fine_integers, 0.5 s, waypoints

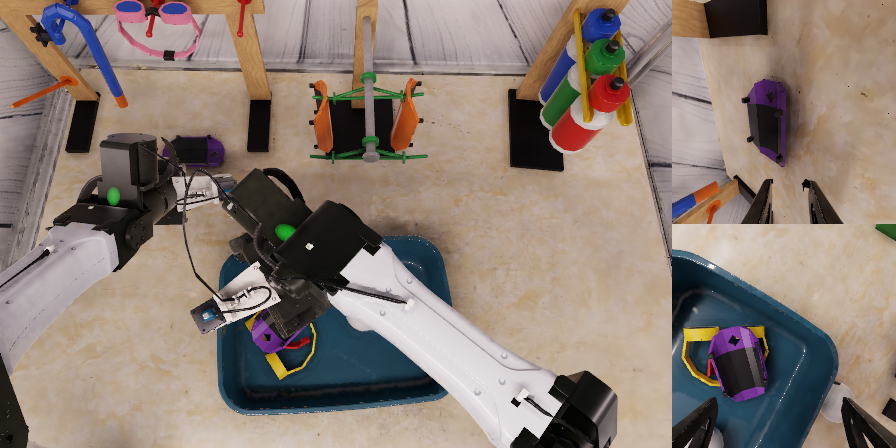R 278 95 145, -3 40 -92, 82 54 21, 93. L 477 267 67, 65 0 -76, -76 -4 -64, 28. Camera 154 -4 754, 34 1 -94, 2 -100 0
27839,9480,14464,-13217,-25607,-5101,9257,47672,26709,6671,-18569,17818,-6801,2825

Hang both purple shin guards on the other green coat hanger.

25482,8257,11936,-10917,-27595,-1831,9320,48155,27164,7222,-18416,17593,-6751,2892
